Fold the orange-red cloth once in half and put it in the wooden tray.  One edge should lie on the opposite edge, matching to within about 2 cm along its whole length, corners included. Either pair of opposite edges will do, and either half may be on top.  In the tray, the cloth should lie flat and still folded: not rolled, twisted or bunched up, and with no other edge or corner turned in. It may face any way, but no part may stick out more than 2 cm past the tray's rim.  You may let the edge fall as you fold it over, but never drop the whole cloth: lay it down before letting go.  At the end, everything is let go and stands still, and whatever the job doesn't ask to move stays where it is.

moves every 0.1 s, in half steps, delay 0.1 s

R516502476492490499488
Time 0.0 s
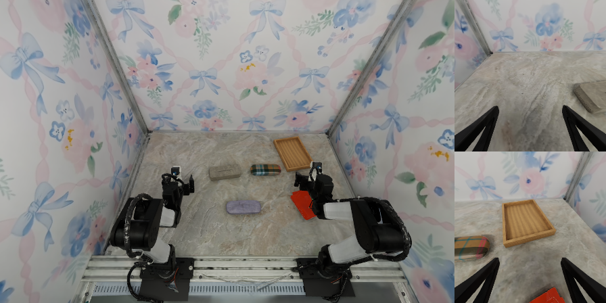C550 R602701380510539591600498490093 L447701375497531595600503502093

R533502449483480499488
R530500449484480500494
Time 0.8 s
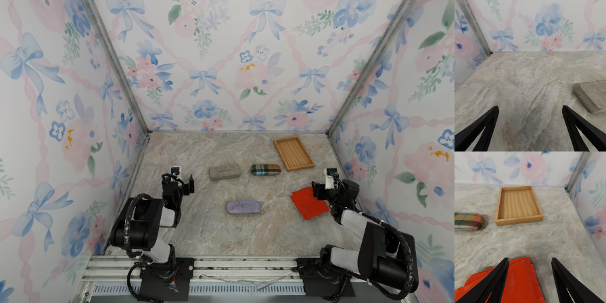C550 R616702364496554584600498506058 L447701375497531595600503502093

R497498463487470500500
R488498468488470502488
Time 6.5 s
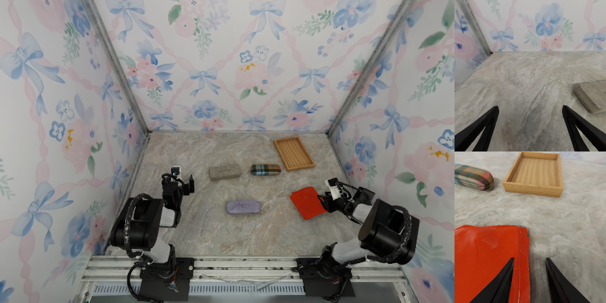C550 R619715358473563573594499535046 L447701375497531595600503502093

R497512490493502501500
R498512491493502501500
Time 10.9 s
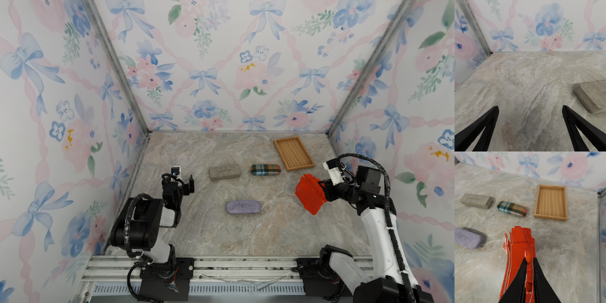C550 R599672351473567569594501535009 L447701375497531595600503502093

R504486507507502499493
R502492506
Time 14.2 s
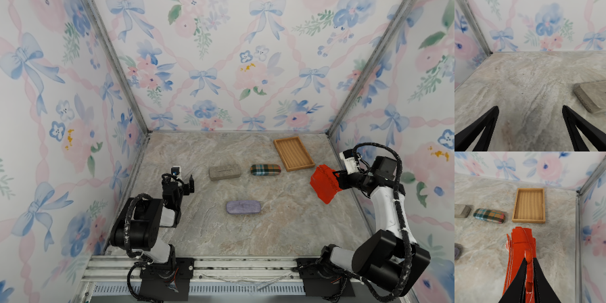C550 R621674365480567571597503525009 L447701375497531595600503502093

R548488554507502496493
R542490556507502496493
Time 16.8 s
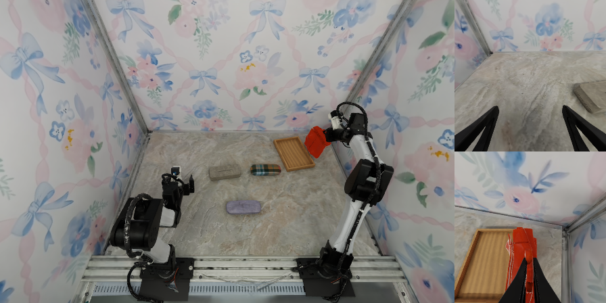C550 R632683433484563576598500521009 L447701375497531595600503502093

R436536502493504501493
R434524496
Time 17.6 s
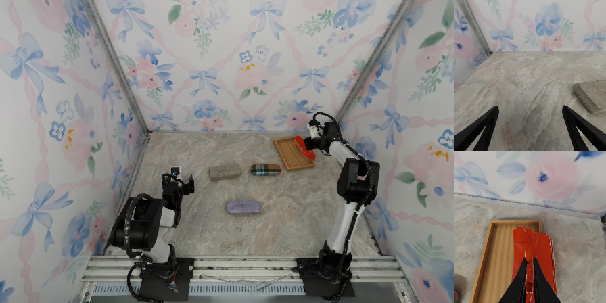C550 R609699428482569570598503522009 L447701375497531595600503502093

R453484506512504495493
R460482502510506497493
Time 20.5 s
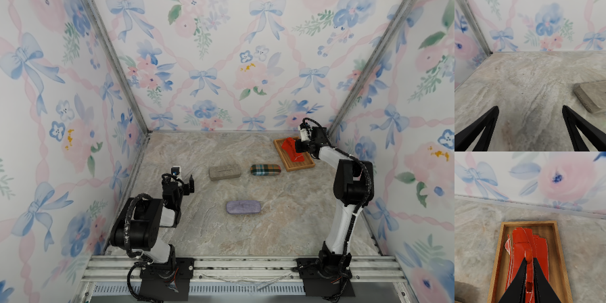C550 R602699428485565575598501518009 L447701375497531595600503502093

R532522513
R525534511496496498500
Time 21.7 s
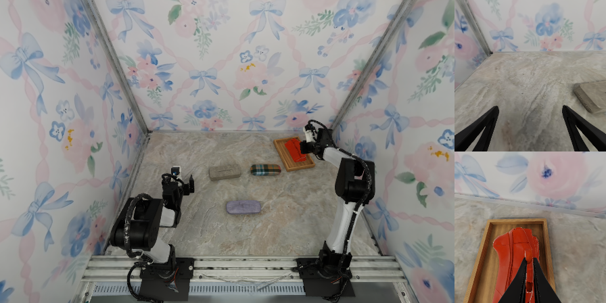C550 R609703430485564575598501519009 L447701375497531595600503502093

R508524506
R508524506
R508524506
R508524506
R508524506
R508524506
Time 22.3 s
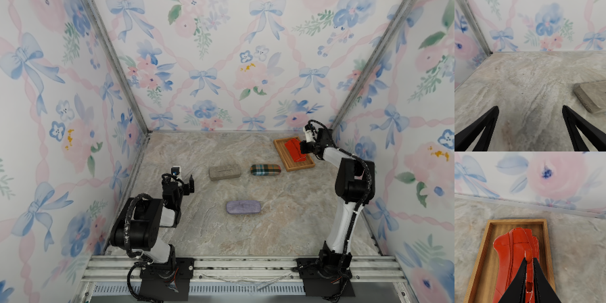C550 R609704430485565575598501519009 L447701375497531595600503502093

R507520505
R505514506
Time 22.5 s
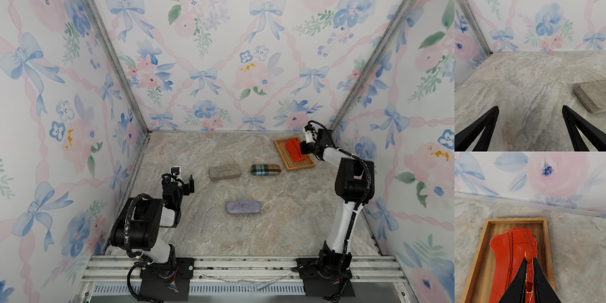C550 R609705430485565574598501519009 L447701375497531595600503502093

R505512506
R504510505
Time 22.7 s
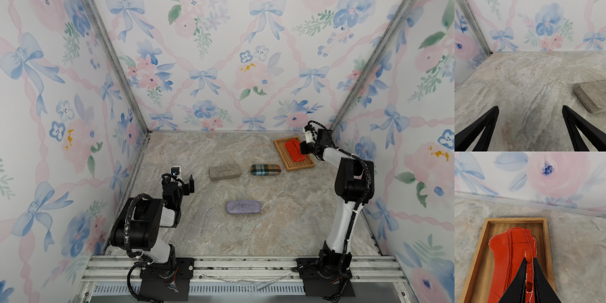C550 R609705430485565574598501520009 L447701375497531595600503502093

R504508505
R504508505
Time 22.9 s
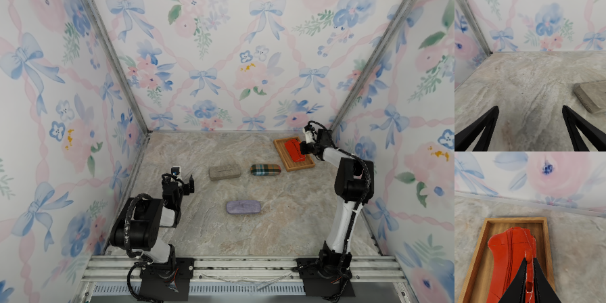C550 R609705430485565574598500520009 L447701375497531595600503502093

R504508505
R503508503
R503508503
R503508503
R505508503
R505508503
R503506503
R503506503
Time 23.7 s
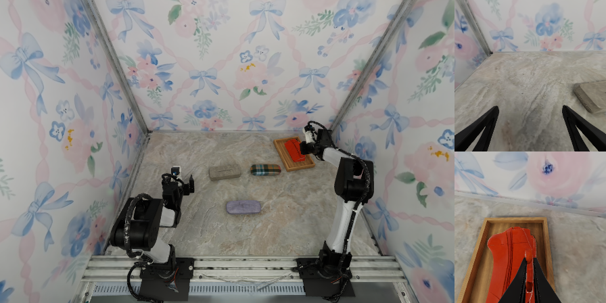C550 R609706430484565574598500520009 L447701375497531595600503502093

R503506503
R503506503
R503504503
R503504503
R503504500
R503504500
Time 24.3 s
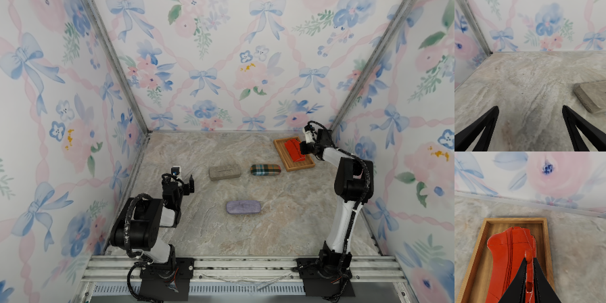C550 R609706430484565574598500520009 L447701375497531595600503502093

R503504500
R503504500
R503504500
R503504500499500498518
R503504500500500500518
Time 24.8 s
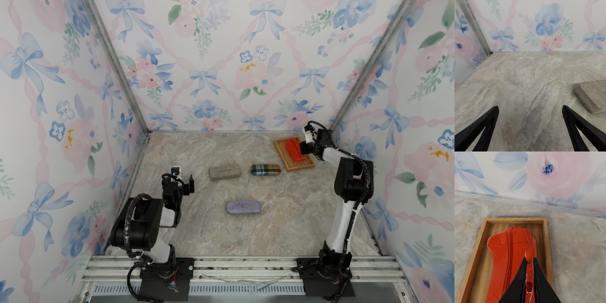C550 R609706430484565574598500520016 L447701375497531595600503502093

R502504499500500500510
hold
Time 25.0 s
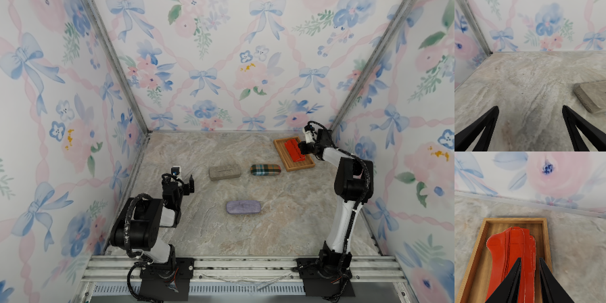C550 R610706431484565574598500520026 L447701375497531595600503502093

R502504499
R500504497
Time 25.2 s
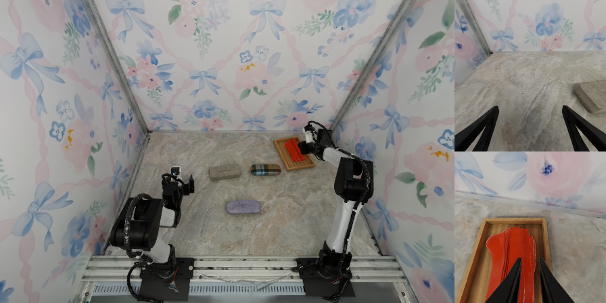C550 R610706431485565575598500520026 L447701375497531595600503502093

R506482492497500500507
R512460487497500500507
R516440473497500500522
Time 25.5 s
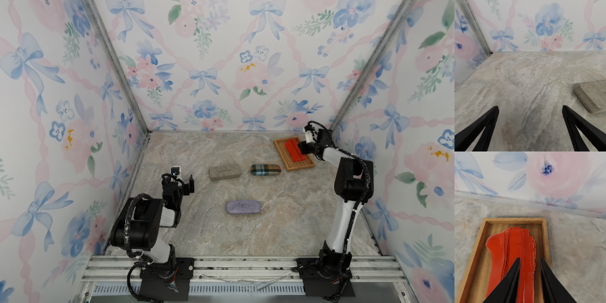C550 R610705430485565574598500520032 L447701375497531595600503502093

R519422460500500500518
R518408438503500500529
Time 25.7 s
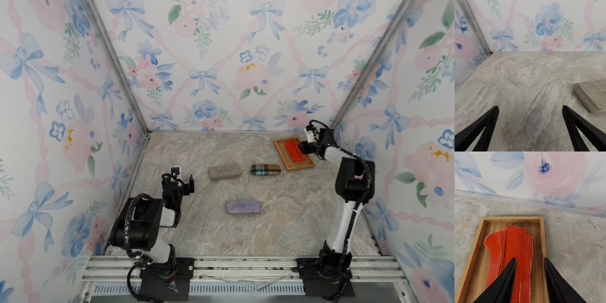C550 R613703429485567573598501520050 L447701375497531595600503502093

R517404418503498500521
R507436431500498500511
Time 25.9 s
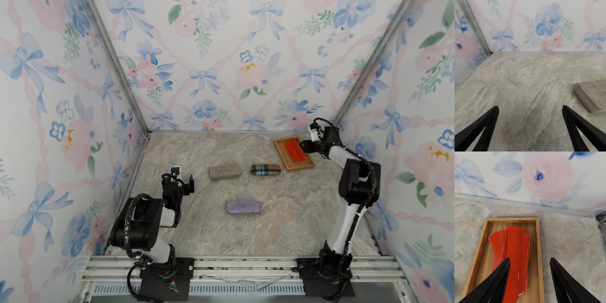C550 R615695424485565575598500519070 L447701375497531595600503502093

R499466456
R491494474
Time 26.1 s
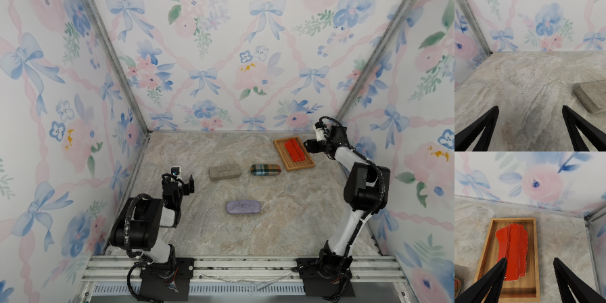C550 R616690422486563576598499519070 L447701375497531595600503502093

R488508476491498502500
R488506479494498502500
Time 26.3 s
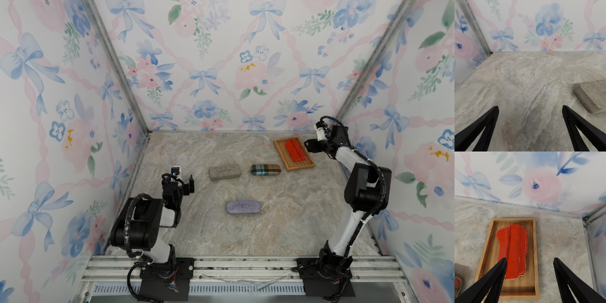C550 R616691421486564576598499519070 L447701375497531595600503502093

R489502481
R487500482
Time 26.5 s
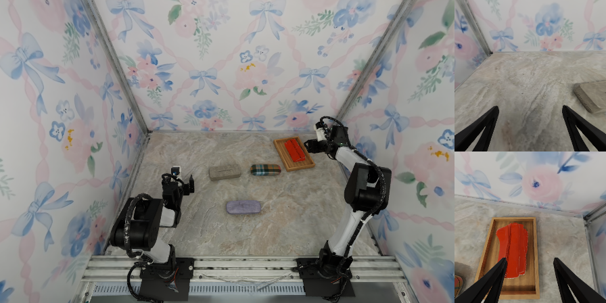C550 R616691421485564575598499519070 L447701375497531595600503502093

R489500483
R490498482
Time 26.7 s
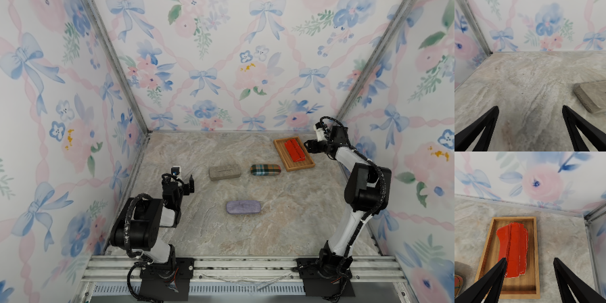C550 R616692421485564575598500520070 L447701375497531595600503502093

R490498482
R489498483
R489498483
R490498485
R490498485
R489498483
R489498483
R490496485
R490496485
R490496485
R490496485
R490496485
R491496484
R495492488
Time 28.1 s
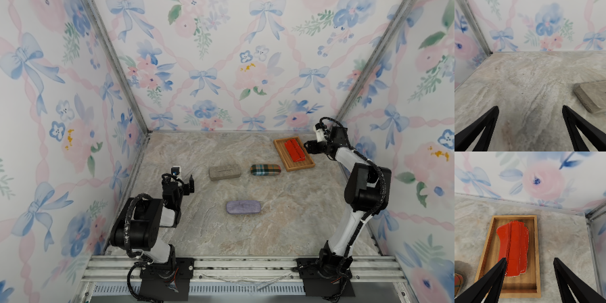C550 R616693420485566574598500520070 L447701375497531595600503502093

R498486494
R497486497
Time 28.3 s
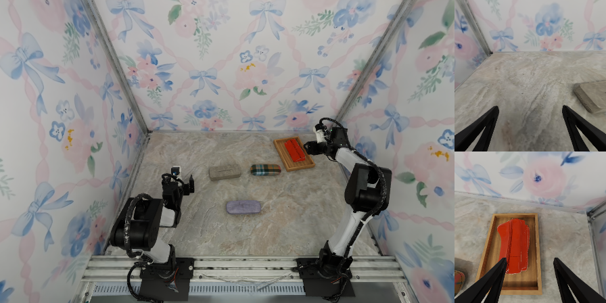C550 R615693419485566574598501520070 L447701375497531595600503502093

R497488497
R497488497
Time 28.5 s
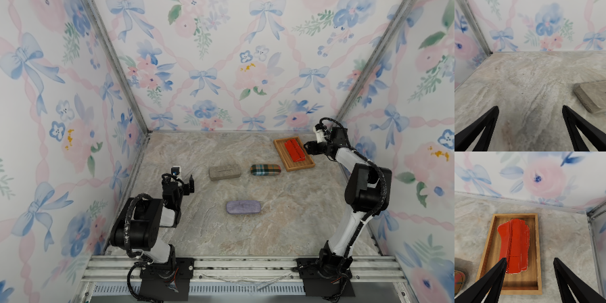C550 R615693419485566574598501520070 L447701375497531595600503502093

done
